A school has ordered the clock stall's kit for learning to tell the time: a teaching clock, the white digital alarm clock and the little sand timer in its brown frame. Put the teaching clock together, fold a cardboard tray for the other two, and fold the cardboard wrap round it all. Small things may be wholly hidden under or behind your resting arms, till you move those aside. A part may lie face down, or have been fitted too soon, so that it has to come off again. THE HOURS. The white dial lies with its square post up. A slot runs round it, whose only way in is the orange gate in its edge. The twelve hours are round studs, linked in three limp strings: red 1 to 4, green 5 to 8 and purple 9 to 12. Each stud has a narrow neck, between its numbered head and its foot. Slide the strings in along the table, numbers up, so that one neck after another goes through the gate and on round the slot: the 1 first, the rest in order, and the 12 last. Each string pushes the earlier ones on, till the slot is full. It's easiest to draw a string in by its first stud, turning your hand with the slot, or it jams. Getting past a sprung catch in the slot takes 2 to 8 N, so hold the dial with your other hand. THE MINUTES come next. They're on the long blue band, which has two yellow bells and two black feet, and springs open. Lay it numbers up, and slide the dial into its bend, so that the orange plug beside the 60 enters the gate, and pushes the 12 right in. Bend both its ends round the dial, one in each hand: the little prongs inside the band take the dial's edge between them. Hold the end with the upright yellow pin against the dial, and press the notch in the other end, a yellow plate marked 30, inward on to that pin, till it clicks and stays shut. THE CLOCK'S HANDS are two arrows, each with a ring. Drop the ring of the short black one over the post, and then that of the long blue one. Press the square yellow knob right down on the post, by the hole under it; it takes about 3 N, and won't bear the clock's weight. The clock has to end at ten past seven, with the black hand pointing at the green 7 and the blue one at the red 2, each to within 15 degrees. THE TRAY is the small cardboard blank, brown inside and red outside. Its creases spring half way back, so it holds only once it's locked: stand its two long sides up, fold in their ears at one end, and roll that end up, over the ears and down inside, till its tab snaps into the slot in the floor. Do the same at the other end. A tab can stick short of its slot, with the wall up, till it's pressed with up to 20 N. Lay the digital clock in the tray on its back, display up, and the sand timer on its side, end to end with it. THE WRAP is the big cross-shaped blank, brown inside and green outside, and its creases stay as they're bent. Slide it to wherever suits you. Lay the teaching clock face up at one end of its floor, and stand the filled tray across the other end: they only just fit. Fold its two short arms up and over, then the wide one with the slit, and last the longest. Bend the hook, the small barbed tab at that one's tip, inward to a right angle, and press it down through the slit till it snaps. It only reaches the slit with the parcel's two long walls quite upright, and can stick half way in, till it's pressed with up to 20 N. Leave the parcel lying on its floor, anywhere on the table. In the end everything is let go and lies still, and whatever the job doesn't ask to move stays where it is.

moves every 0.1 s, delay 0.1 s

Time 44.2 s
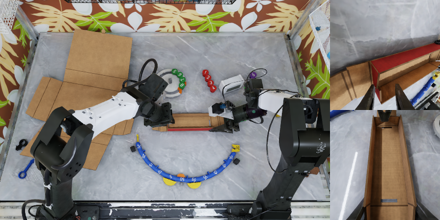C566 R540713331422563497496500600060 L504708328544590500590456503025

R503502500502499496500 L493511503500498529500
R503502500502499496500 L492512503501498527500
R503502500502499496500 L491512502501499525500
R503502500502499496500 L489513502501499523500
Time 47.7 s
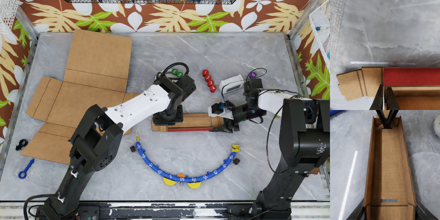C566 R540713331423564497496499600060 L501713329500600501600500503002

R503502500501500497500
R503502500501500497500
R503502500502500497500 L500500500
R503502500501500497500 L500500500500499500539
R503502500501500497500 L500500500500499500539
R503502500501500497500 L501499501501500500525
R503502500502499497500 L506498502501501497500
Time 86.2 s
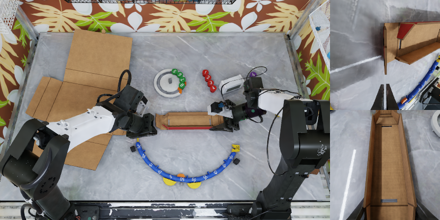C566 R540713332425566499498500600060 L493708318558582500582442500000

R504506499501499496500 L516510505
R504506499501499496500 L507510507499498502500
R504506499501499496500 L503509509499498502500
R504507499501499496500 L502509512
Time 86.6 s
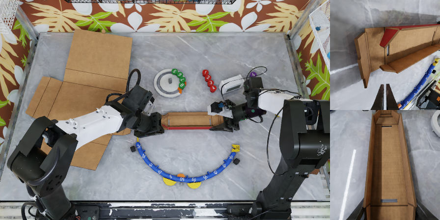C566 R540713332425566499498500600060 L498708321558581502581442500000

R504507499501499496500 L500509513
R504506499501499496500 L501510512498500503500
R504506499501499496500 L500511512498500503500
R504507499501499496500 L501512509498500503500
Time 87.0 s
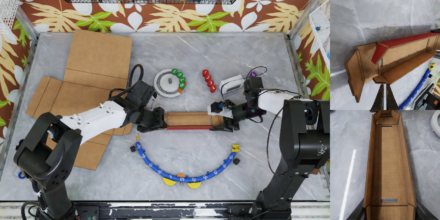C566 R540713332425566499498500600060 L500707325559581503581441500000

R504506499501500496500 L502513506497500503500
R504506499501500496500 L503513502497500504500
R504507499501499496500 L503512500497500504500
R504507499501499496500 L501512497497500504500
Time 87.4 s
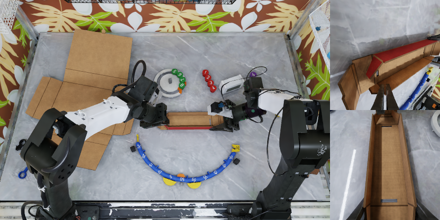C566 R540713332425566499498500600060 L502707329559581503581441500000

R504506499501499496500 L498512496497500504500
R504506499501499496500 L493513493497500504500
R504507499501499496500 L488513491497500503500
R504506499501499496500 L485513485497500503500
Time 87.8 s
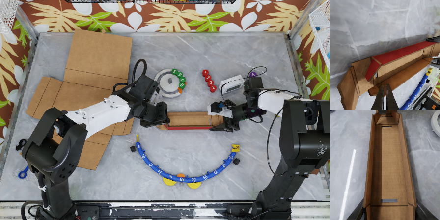C566 R540713332425566499498500600060 L501708328558581503581442500000

R504506499501499496500 L484513478497501503500
R504506499501500496500 L486507474498501502500
R504506499501500496500 L490501474
R504507499501500496500 L490499479
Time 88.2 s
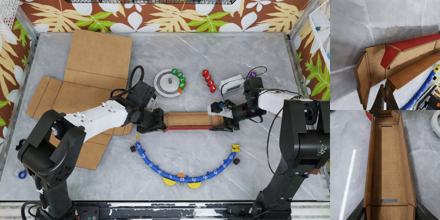C566 R540713332425566499498500600060 L497710322557582500582443502000

R504507499501500496500 L489499485
R504507499501500496500 L481501490
R504506499501499496500 L472502493
R504507499501499496500 L467503497
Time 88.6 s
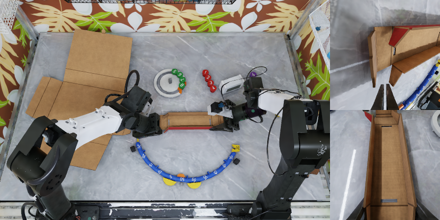C566 R540713332425566499498500600060 L493709319557582501582443502000

R504507499501499496500 L464503501
R504506499501499496500 L474504506
R504506499501499496500 L484505507499504501500
R504506499501499496500 L492505508498504501500
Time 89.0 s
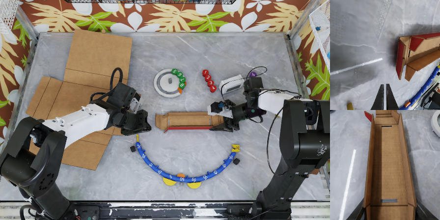C566 R540713332425566499498500600060 L484709323557582504582443503000

R504506499501499496500 L497506507498504500500
R504506499501499496500 L497510504497503501500
R504507499501499496500 L496511501496503501500
R504506499501499496500 L497510501496503501500
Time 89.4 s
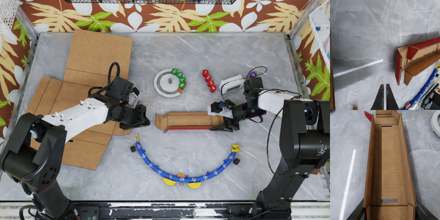C566 R540713332425566499498500600060 L484708328557582505582443501000

R504506499501499496500 L497509502496502501500
R504507499501499496500 L497509502496502501500
R504506499501499496500 L497510502496502501500
R504506499501499496500 L497510500496502501500
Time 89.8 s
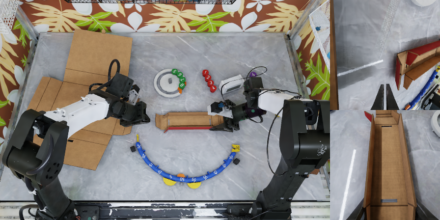C566 R540713332425566499498500600060 L484708331557582505582443501000

R504506499501499496500 L497510497496502501500
R504506499501499496500 L497510494496502501500
R504506499501499496500 L498510493496502501500
R504506499501499496500 L498510493496502501500
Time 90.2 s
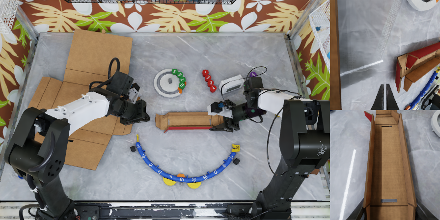C566 R540713332425566499498500600060 L484708331557582504582443500000

R504506499501499496500 L498509494496502501500
R504506499501499496500 L498508494497501501500
R504506499501499496500 L499504497
R504507499501499496500 L499501499
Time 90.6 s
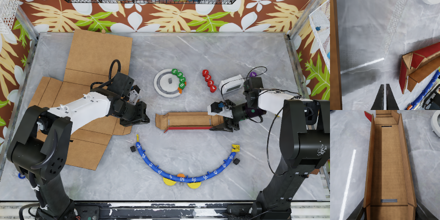C566 R540713332425566499498500600060 L483710330556583501583444501000

R504506499501499496500
R504506499501499496500
R504507499501499496500
R504506499501499496500
R504506499501499496500
R504506499501499496500
R504506499501499496500
R504506499501499496500
R504506499501499496500
R504506499501499496500 L499497486499500507500
R504506499501499496500 L498492474499500514500
R504506499501499496500 L503487465499499520500
R504507499501499496500 L511479461501499523500
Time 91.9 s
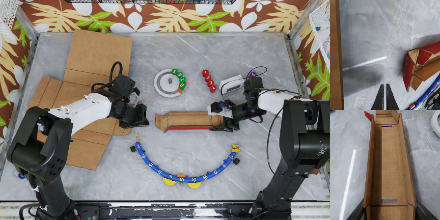C566 R540713332425566499498500600060 L485710322546589498589454500000

R504506499501499496500 L520478472502498523500
R504506499501499496500 L526481484502496524500
R504506499501499496500 L519485497503494519500
R504506499501499496500 L519498499501493521500
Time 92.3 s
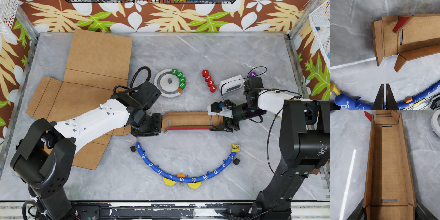C566 R540713332425566499498500600060 L496703316531595499595469496000

R504506499501499496500 L518508497499493525500
R504507499501499496500 L515514500500494523500
R504506499501499496500 L510516499501496518500
R504506499501499496500 L496516497501496513500
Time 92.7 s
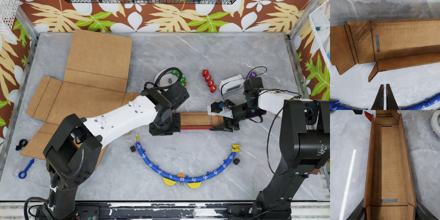C566 R540713332425566499498500600060 L505708316516599498599484497000

R504506499501499496500 L492515501501496509500
R504506499501499496500 L493509505502496505500
R504506499501499496500 L495506505503497504500
R504507499501499496500 L495504505502497503500
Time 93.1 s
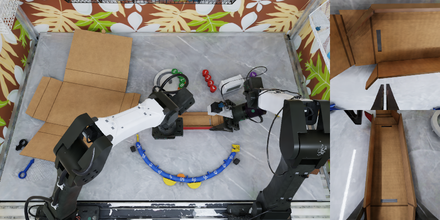C566 R540713332425566499498500600060 L503711315511599497599489499000

R504506499501499496500 L494503506502497503500
R504506499501499496500 L491503510502497503500
R504507499501499496500 L488503513502498503500
R504507499501499496500 L486503516502498503500
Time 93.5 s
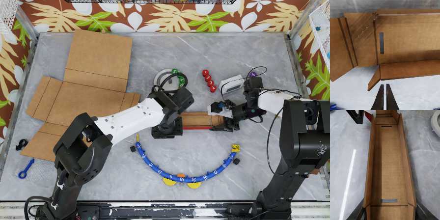C566 R540713332425566499498500600060 L502711317511599498599489501000

R504506499501499496500 L486502517502499503500
R504506499501499496500 L489502516502500503500
R504507499501499496500 L492501516502501503500
R504506499501499496500 L497499516503501502500
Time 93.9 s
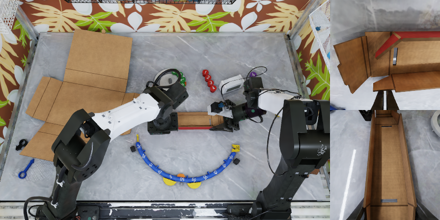C566 R540713332425566499498500600060 L499712321510599497600490502000

R504506499501499496500 L500498516503500502500
R504506499501499496500 L500498514503500502500
R504507499501499496500 L502498513503500502500
R504506499501499496500 L503499511503500502500
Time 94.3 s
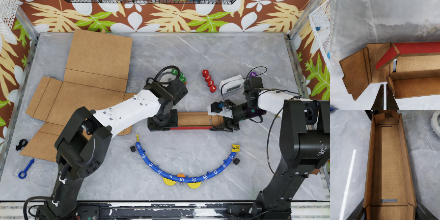C566 R540713332425566499498500600060 L499712323510599497599490502000

R504506499501499496500 L503499510503500502500
R504506499501499496500 L504499509502500502500
R504506499501499496500 L506498509502500502500
R504507499501499496500 L506498508503500502500
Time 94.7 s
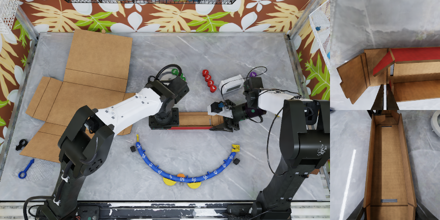C566 R540713332425566499498500600060 L500712325508600497600492502000

R504506499501499496500 L506498507503500501500
R504506499501499496500 L506498507504500500500
R504506499501499496500 L506498507503500499500
R504506499501499496500 L506498507503500499500
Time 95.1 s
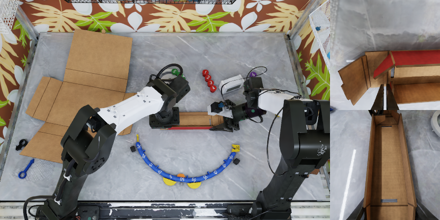C566 R540713332425566499498500600060 L500712325507600497600493502000

R504507499501499496500 L506498507504500499500
R504506499501499496500 L506498506503500499500
R504506499501499496500 L505498505503500499500
R504506499501499496500 L504498505
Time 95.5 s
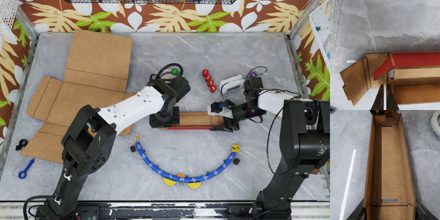C566 R540713332425566499498500600060 L500712326506600499600494502000

R504507499501499496500 L504499503
R504506499501499496500 L504499503
R504506499501499496500 L504499502
R504506499501499496500 L504499502
R504506499501499496500 L504499502
R504507499501499496500 L504499502
R504507499501499496500 L504499502
R504506499501499496500 L504499501
R504507499501499496500 L503500501
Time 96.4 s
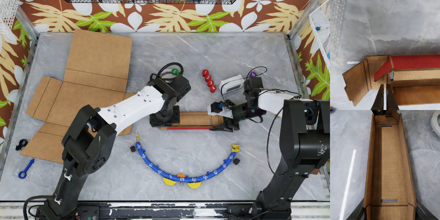C566 R540713332425566499498500600060 L500712327506600499600494502000

R504506499501499496500 L503500501
R504506499501499496500 L503500501
R504506499501499496500 L503500501
R504506499501499496500 L503500501
R504506499501499496500 L503500501
R504506499501499496500 L503500501
R504506499501499496500 L499500499
R504507499501499496500 L495500497
R504506499501499496500 L492500492
R504506499501499496500 L490499486
R504506499501499496500 L490494478
R504506499501499496500 L490493470
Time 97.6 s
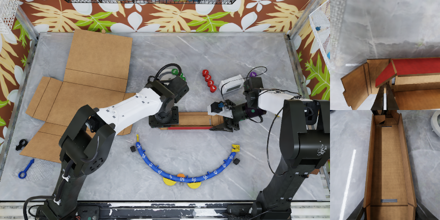C566 R540713332425566499498500600060 L500713327510599503600490502000

R504506499501499496500 L488492466496500500500
R504506499501499496500 L486492464495501498500
R504506499501500496500 L476491471495500492500
R504507499501500496500 L466490477495500489500
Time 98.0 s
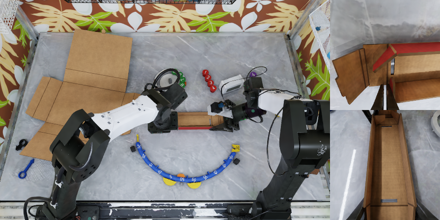C566 R540713332425566499498499600060 L500713321517598504599483501000

R504507499501500496500 L456491485496500486500
R504507499501500496500 L449493494497500484500
R504507499501500496500 L452496502498501483500
R504507499501500496500 L461498504497503483500
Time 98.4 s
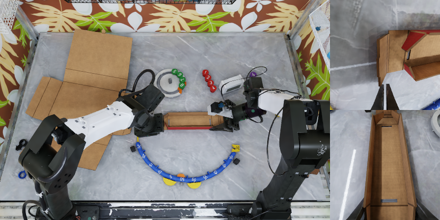C566 R540713332425566499498500600060 L488711322539592505592461504000

R504507499501499496500 L475498499497505489500
R504507499501499496500 L483499497497505491500
R504506499501500496500 L487500495496505493500
R504506499501499496500 L486504494494504494500
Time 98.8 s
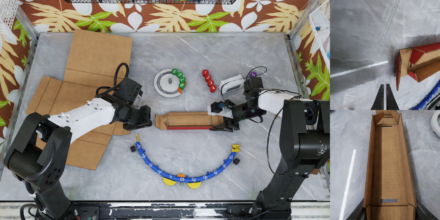C566 R540713332425566499498500600060 L487709327552585507585448500000

R504506499501499496500 L483508494493502496500
R504506499501499496500 L483511492492502498500
R504506499501499496500 L486511490492502500500
R504506499501499496500 L487510490492502502500
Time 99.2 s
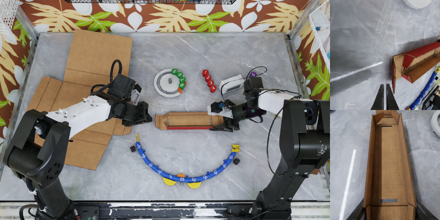C566 R540713332425566499498500600060 L486709331559580506580441498000

R504506499501499496500 L488509492492501504500
R504507499501500496500 L488508494493500505500
R504507499501500496500 L486508490492500505500
R504506499501499496500 L484510486491500506500
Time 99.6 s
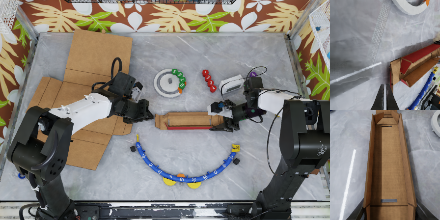C566 R540713332425566499498500600060 L487708334561579507579439497000

R504507499501499496500 L483510484491500506500
R504506499501499496500 L483511483491500506500
R504506499501499496500 L483511482491500506500
R504506499501499496500 L483511482491500506500
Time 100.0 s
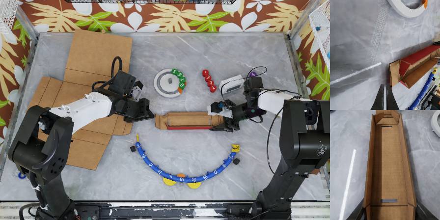C566 R540713332425566499498500600060 L487708334561579507579439496000

R504506499501499496500 L483511482491500506500
R504506499501499496500 L486510482491500506500
R504506499501499496500 L490508483492500505500
R504507499501499496500 L493507486494500504500
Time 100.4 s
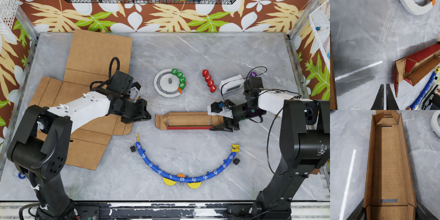C566 R540713332425566499498500600060 L484710332559581503581441499000

R504506499501499496500 L495505490496500503500
R504506499501499496500 L497502495
R504506499501499496500
R504506499501499496500
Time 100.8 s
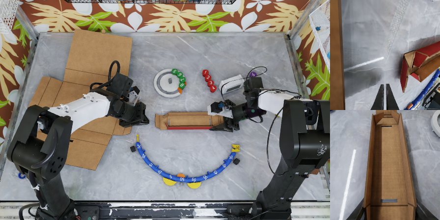C566 R540713332425566499498500600060 L483711329556583500583444501000

R504507499501499496500 L501498502
R504506499501500496500 L501498502
R504506499501499496500 L501498502
R504507499501499496500 L501498502
R504506499501499496500 L501498502
R504506499501499496500 L501498501
R504506499501499496500 L501498501
R504506499501499496500 L501498502
R504506499501499496500 L506499502501500499514
R504506499501499496500 L512500502501500499506
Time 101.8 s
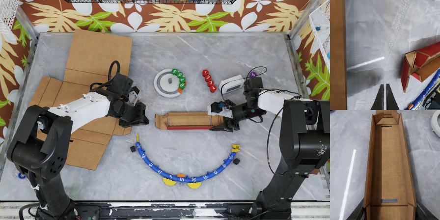C566 R540713332425566499498500600060 L482711329556583500583444502003

R504507499501499496500 L516499503
R504506499501499496500 L520497504
R504506499501499496500 L520496505500498499507
R504506499501499496500 L517496506500498498507
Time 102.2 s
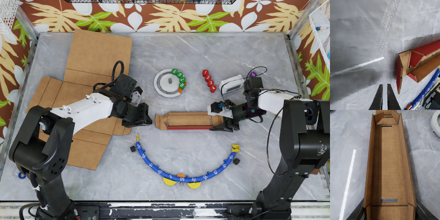C566 R540713332425566499498500600060 L487710329557582500582443499005

R504507499501499496500 L514499505499497495517
R504507499501499496500 L513500505499498491513
R504506499501499496500 L516500504499498487515
R504506499501499496500 L518501501498499485509
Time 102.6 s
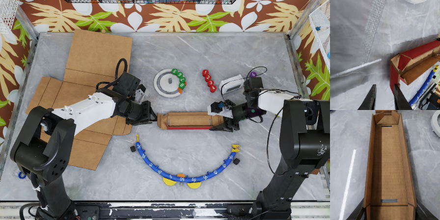C566 R540713332425566499498500600060 L490708331561579503579439499025

R504506499501499496500 L519501499498500487506
R504506499501499496500 L519500500498500488500
R504506499501499496500 L517500501498500490500
R504506499501499496500 L516501500497500493500
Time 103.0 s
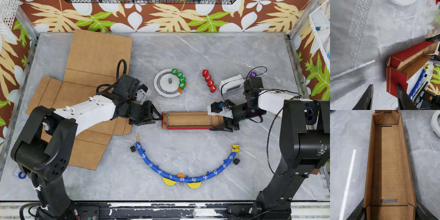C566 R540713332425566499498500600060 L494707331568573504573432500030

R504507499501499496500 L516502498497500495500
R504506499501499496500 L517503497497500496500
R504506499501499496500 L515502498498501496500
R504506499501499496500 L512503499498501497500
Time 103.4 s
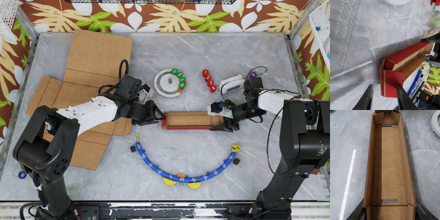C566 R540713332425566499498500600060 L496707331570572503572430500030

R504506499501499496500 L509503500498500497500
R504506499501499496500 L508503500498500497500
R504507499501499496500 L507503500498500497500
R504506499501499496500 L507503500498501498500
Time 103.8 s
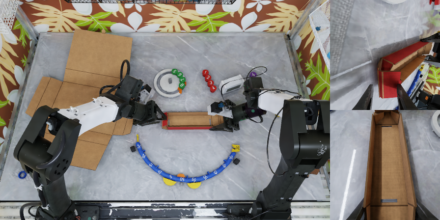C566 R540713332425566499498500600060 L497707331570571503571429501030

R504507499501499496500 L506503500
R504506499501499496500 L504501500
R504506499501499496500
R504506499501499496500
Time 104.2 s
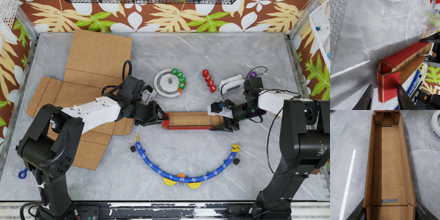C566 R540713332425566499498500600060 L498708331571570502570429501030

R504506499501499496500
R504506499501499496500
R504506499501499496500
R504506499501499496500
R504507499501499496500
R504506499501499496500
R504507499501500496500 L500500499500500498492
R504507499501499496500 L501500499500500495492
R504506499501499496500 L504500500500499495494
